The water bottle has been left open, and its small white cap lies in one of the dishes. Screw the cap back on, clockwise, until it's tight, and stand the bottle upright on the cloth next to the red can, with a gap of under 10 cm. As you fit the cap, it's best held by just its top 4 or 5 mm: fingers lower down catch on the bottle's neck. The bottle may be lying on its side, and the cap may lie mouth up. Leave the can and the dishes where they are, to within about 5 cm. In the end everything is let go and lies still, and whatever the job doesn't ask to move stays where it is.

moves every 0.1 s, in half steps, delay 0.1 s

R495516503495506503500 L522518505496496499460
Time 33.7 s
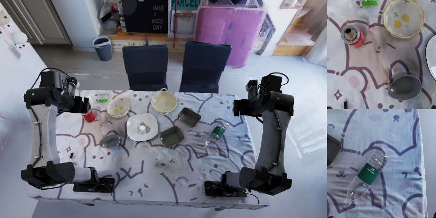C555 R595663366503588547600499495092 L407662370502588548600499497092

R491530503491512503500 L541536511490490499460
R486546506486516506500 L558552515486486498480
R487550508486520506500 L558554517486480498500
R490550511486524504500 L550556520486474498500
R492548512486526504500 L549556524486472498500
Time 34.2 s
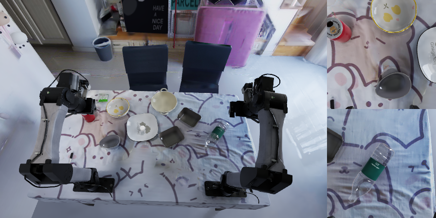C555 R591671366502592539599502489092 L419671372503592540600497499053

R492548512486526504500 L549556524488472498500
R494548511487526502500 L551556523488472498500
R492550510487526502500 L552556521487472500500
R491550510487526502500 L555556520485472499500
R491550510486526504500 L555558520485472499500
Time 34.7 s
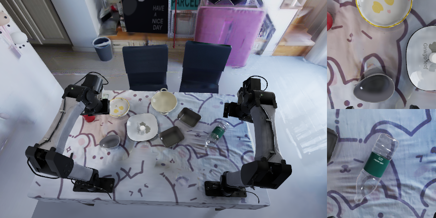C555 R588680368503596529597504477092 L432682376501595531599496511053

R491550508484526503500 L553560517485474499500
R491550508484526503500 L554560515485474499500
R489552507485526501500 L555560513485474499500
R490552505485526501500 L555560513485476501500
R490552505485526501500 L556558514485476501500
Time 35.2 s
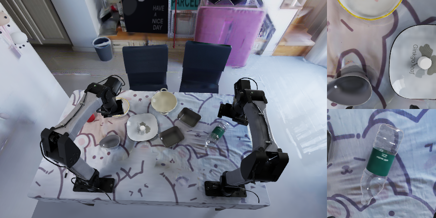C555 R585689369502598519593505464092 L444694379499598520597496523053

R490552505485526501500 L558554517485476499500
R489552503482524503500 L561546520488476498500
R489552503482524503500 L563542520489478496500
R487554500482524503500 L566544517487478496500
R485552499482522503500 L563544512485480495500
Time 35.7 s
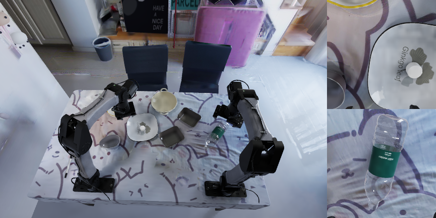C555 R583698371501599511588504453092 L455705383497599512594499533053

R486546498482520503500 L557540506485482495500
R489538496485518501500 L547532503487484496500
R490526492489514501500 L532518498490488497500
R490524491491512501500 L528514497490490497500
R490522491489510503500 L527514496490492499500
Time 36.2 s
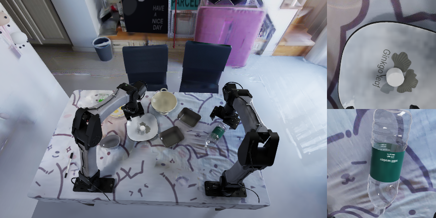C555 R582704372501600504583502445092 L463712386498600506591499541053

R490524491489508503500 L527516496490494499500
R490524491489508503500 L524518491489494501500
R489520490489506503500 L521516488489494501500
R487520489489506503500 L520514490490494499500
R487522489489506503500 L520512492490496499500
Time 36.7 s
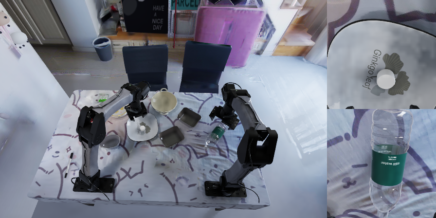C555 R581707373501600503581501441092 L467715388499600504590499544053

R487520487489506503500 L518514491489496501500
R489516488491504503500 L514510490491496501500
R490514486491504503500 L511508487491498501500
R490512486491502503500 L507504485491498501500
R490512484491502503500 L505504485491500501500
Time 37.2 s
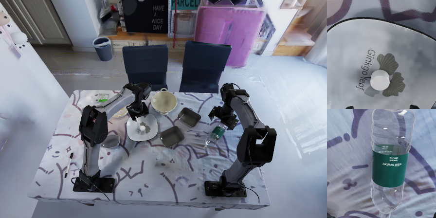C555 R581708373501600502580501440092 L469716388500600503589499546053

R490512484491502503500 L505504485491500501500
R490512484491502503500 L505504485491500501500
R490512484491502503500 L505504485491500501500
R492512485491502503500 L505504485491500501500
R492512485491502503500 L501504485492500504500
R492512487491502501500 L497504484492500504500
R492510487493500502500 L494502487494498504500
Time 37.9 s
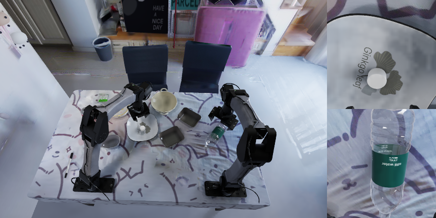C555 R581708373501600501579500439092 L471716388500600502589499546052

R494508487493500502500 L495500490495498503500
R494508487493500502500 L495500490
R495506490493500502500 L494500492
R495506490493500502500 L494500492
R495506490493500502500 L494500492
R495506490493500502500 L494500492
R495504490493500502500 L494500492
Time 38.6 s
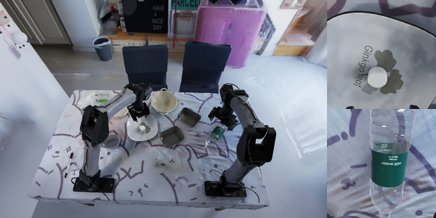C555 R581709372500600500579500439092 L471716387500600501589499546052

R495504490 L494500492
R495502490 L496502494
R495500490 L497502497
R497500491
R497500491
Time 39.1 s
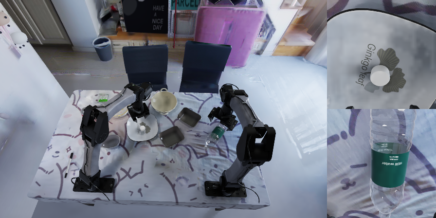C555 R580709372500600500580500439092 L470716387500600500589500547052

R497500491
R497500491
R501528484496506501500 L502524486499504502500
R506556475496510501500 L508546475499506502500
R505580478497510501500 L509570473500506500500
R505574497506508500500 L513572487505506497500
R505546518513506500500 L513546506511502493500
R505540525513504500500 L513528517511500491500
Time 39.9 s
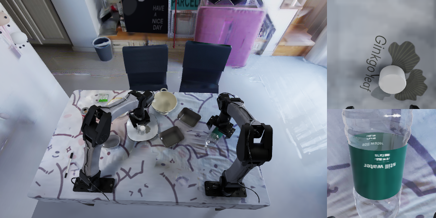C555 R580723366500600493578496437092 L470728380496600495590506543052

R505538523511504499500 L513520519511500493500
R506544514506502500500 L510520514508500494500
R505540510 L506522508505500497500
R505532512506502500500 L503524505
R505524512506502500500 L501524503
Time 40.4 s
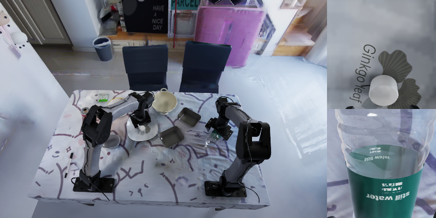C555 R580730367500600496578497437092 L471729382499600498590502544052

R505522510 L501524503
R506520508 L501524503
R506522506 L501524503
R504522506 L501524503
R504518506 L501520503
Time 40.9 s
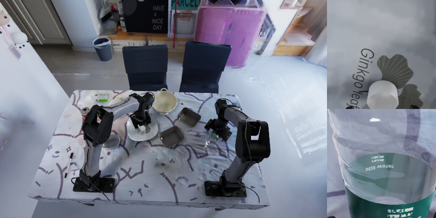C555 R580734368500600497578498437092 L471732382498600498590502544052

R505510504 L501518503
R505506504 L500514500
R505504504 L500514500
R506504502 L500512500
R506504502 L501512503
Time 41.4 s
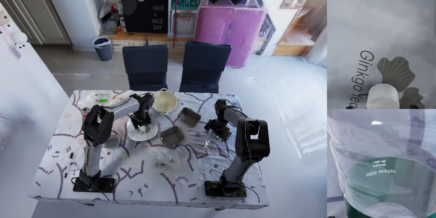C555 R580735369500600498578499437092 L471733382498600498590502544052

R506502502 L501512503
R506502502 L501512503
R506504500 L501512503
R506504500 L501512503
R506504500 L500510500
R506502500 L500506500
R506502500
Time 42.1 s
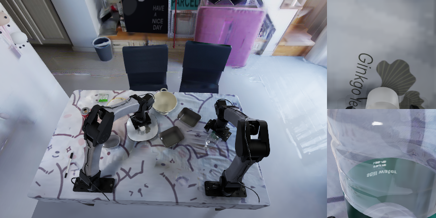C555 R580735369500600498578499437092 L471734383499600499590502544052

R506502500
R506502500
R506502500
R504502501
hold
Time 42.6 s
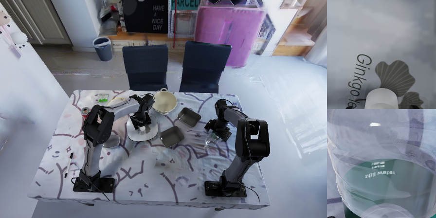C555 R580735369500600498577499436092 L471734383499600499590501544052

hold
hold
R500500500500500500460 L500498500502500501466
R500500500500500500460 L499498502502500501466
R500500500500500500473 L499498502502500501483
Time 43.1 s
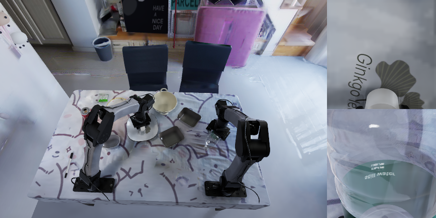C555 R580736369500600498577499436061 L471734382499600499590501544031

R500500500500500500484 L499498502500500500488
R500500500500500500485 L499498502502500501488
R502500501500500500485 L499498502502500501488
R500480500 L499482502
R500460500 L499466502
R500434500 L499448502
R501408503 L499428502
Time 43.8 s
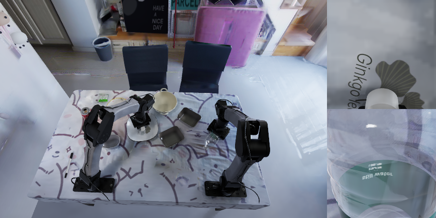C555 R580734369500600497577498436060 L471734382499600499590502544031

R493392502501502503490 L499412502503500499490
R485386495501506504490 L498404499
R462400488498512512490 L497398491500498494490
R440414483496520520490 L498392487502494488490
R421428483496524526490 L500388479500490479490
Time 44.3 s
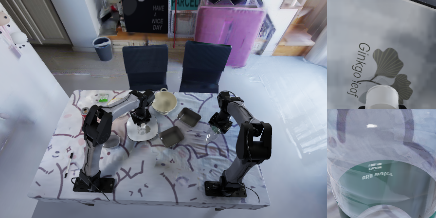C555 R579721372497600499574501433060 L473725383499600499590501544031

R410434486497528528490 L504388476501484471490
R406436491498530531490 L509392473499482464490
R406434493498532531490 L511396472498480461490
R404432496500532532490 L507402471496478461490
R404430496500532532490 L507410466496478461490
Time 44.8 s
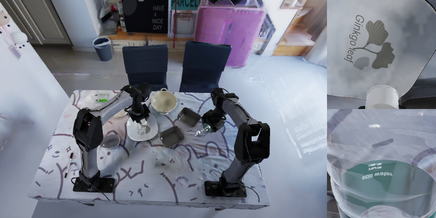C555 R564715372481598497562510422060 L475710380516599501585486550031

R404430496500534534490 L507414465494478460490
R404428498502534534490 L510412468496478459490
R403426502503534535490 L514408475498478455490
R402426510506534533490 L516408478500478454490
R400424516508534534490 L519406481500478454490
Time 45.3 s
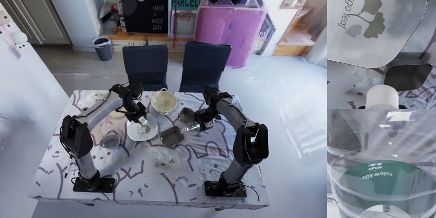C555 R546710370463593498542514410060 L477697373537593500572472563031

R401422520509534537490 L520406483503478453490
R401420520511534537490 L522404484503478453490
R399418520510534539490 L520404483503478453490
R400420518510534539490 L521400486505478451490
R400424516509534539490 L521400486505478451490
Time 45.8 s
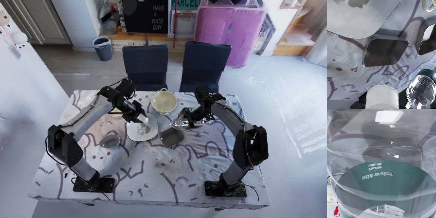C555 R529703372449586507520519404060 L479685369556583505555459573031

R427438510507524530490 L521400488505478451490
R456450507507516523490 L521398488505478451490
R475456505507508517490 L516416495507486460490
R483460501508504513490 L522422497508486463490
R486460498509500511490 L528428499510488463490
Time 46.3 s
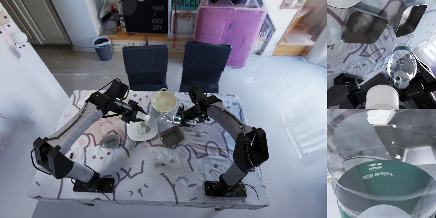C555 R522700374443581512507520402059 L482675366569571512536451580031

R486460498511500510490 L528434497509490465490
R487460496511498510490 L530440499512494470490
R487462496511498510490 L531448502512498476490
R487462496510498509490 L528456503512500481490
R487462496510498509490 L526462504514502483490
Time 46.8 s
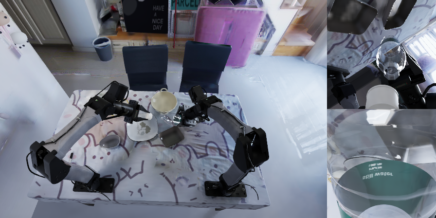C555 R522700374443581513506520402059 L486673366575565516526450583031

R487462496510498509490 L523468507513502485490
R487462496510498509490 L520472509513502487490
R487462496510496509490 L520472509514502490490
R487462496510496509490 L516474509514502490490
R487462496510496509490 L511476510511500491490
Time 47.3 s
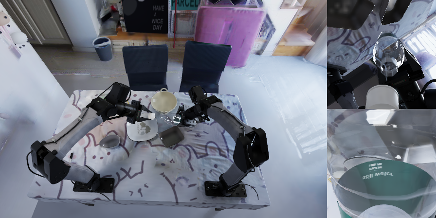C555 R522700374443581513506520402059 L488673365576562516525449582031

R487462496510496508490 L507476511511500491490
R487462496510496508490 L507474511511500491490
R489464496510498508490 L505476510511500493490
R488466498510498508490 L505476510511500493490
R488468498510498508490 L505476510511500493490
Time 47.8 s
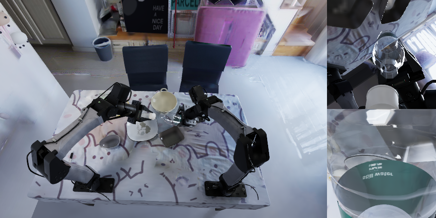C555 R522699374442580514506521402059 L489673365577562516524448582031

R488470498508498507490 L505476510511500493490
R489472496508498507490 L505476510513500494490
R489474496508498507490 L505476510513500494490
R489472496508496507490 L504476508511500493490
R489474496506496506490 L504478508510500495490
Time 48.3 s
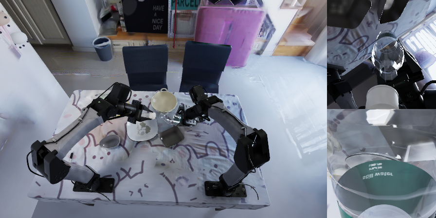C555 R522699374442580514506521402059 L489672366577561517524447582031

R489474496506496506490 L504480506510500495490
R489474496506498506490 L503480505510500495490
R489474496507498504490 L503480505508502494490
R490474497507498504490 L503480505508502494490
R490474497507498504490 L503480505508500494490
R490474497507498504490 L503480505508500494490
R490474497507498504490 L503480505508502494490
R490474497507498504490 L503480505508502494490
R490476497507498504490 L503480505508502494490
R494480500505498504490 L503480505508502494490
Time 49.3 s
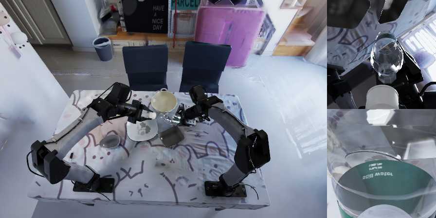C555 R521697373441580514506522403059 L489672366577561517524447582031

R495488503 L503480505508502494490
R496492505 L503480505508502494490
R496492505 L503482503508502496490
R496492505 L502484501508502496490
R496492505 L500486500506502496490
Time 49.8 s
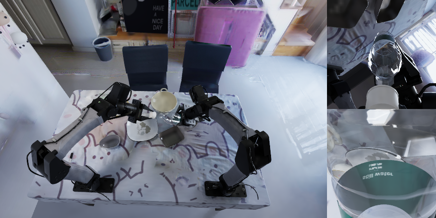C555 R521696373441579515506523403059 L490671367578560518523446581031

R496492505 L500486500505502497490
R496492505 L500486500
R497494503 L501488498
R497498503 L498488499
R499500502 L498488499
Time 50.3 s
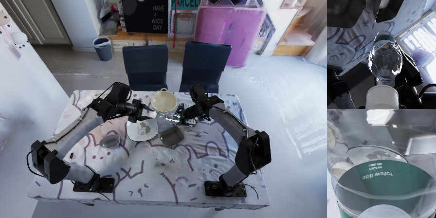C555 R520695373440578515506524403059 L490671367578560518523445581031

L498488499
L510494501504502495490
L520500504502504494490
L523504505502504494490
L524512504
L525518502
L519516500
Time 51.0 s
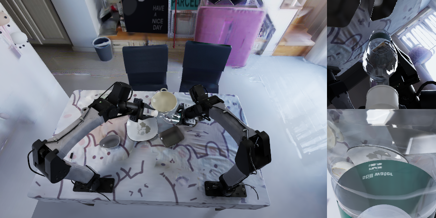C555 R520695373440578516506524403059 L492670368579558519523442579031

L518518502
L518518502
L516518501
L516520501
L518520502
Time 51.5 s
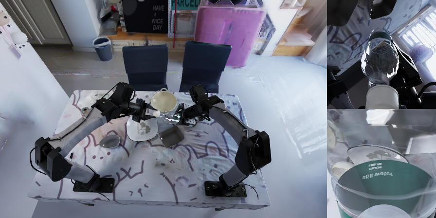C555 R520695373440578516506524403059 L494672368580557518523442578031

L515520501
L510518503
L505516504
L505514504
L505514504
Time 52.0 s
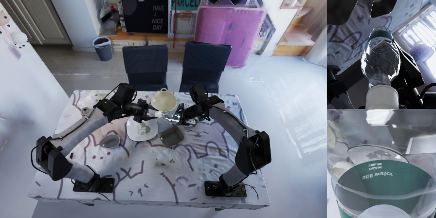C555 R520695373440578516506524403059 L496672368581557517523442578031

L505516504
L503514503
L504510501
L504508501
L504508501
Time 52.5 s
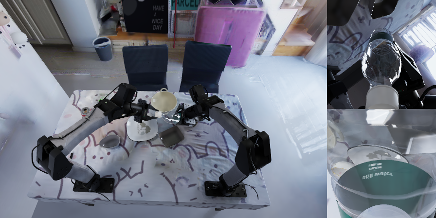C555 R520695373440578516506524403059 L496673368580557517523443579031

L504508501
L504508501
L504506501
L501504503
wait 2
L504504501
L511510504
L519514506
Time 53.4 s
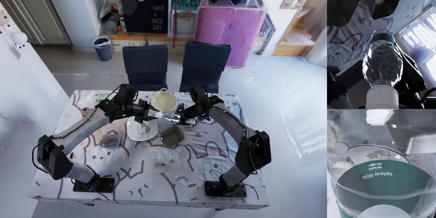C555 R520695374440578516506524403059 L497674368580557517523444579031

L522516505
L515512505522514503490
L512510502546530508490
R495498496 L513510500565546513490
R493496496 L511510497575554516490
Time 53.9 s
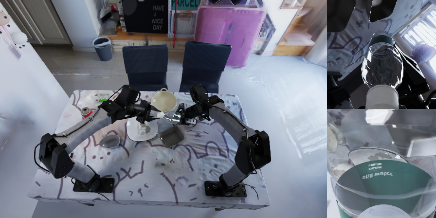C555 R521696374441579516506524403059 L499676370580557519531435569031

R494496494 L511510497580560518490
R494496494 L511510497584562519490
R494496494 L511510497587562518490
R494496494 L511510497587562518490
R492496493 L511510497587564518490
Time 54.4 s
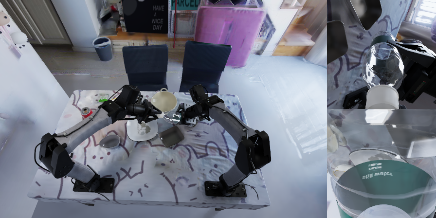C555 R521696374442580517505524403059 L499676369580557519554418520031

R492494493500498506490 L509508497588564520490
R492494493500498506490 L511510497588564520490
R492496493 L509508497586562520490
R493496496 L509510499586562520490
R493496496 L509510499586562520490
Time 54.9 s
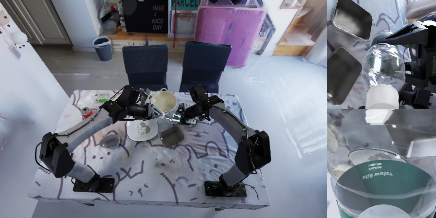C555 R521696374441579516506524403059 L500677369580557519559430460031

R493496496 L508510501586562520490
R493496496 L508512501586562520490
R493496496 L508512501586562520490
R494496494 L508512501586562520490
R494496494 L508512501586562520490
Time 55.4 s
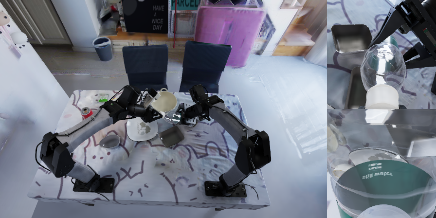C555 R521696374441579517506524403059 L500677369580557519545463419031

R494498494 L508510501586562520490
R494496494 L510510501586564520490
R494496494 L512510502586564520490
R492496491 L514512502588564520490
R492496491 L513512504590564521490
